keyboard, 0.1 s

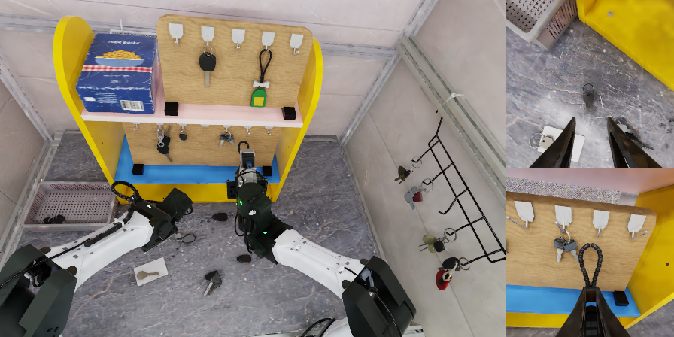R 61 609 445, -8 12 99, 99 -9 9, 13. L -184 796 310, -27 91 30, 75 1 66, 41. Camera 861, 11 81 58, 99 -14 0

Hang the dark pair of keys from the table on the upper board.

R> f1 x5
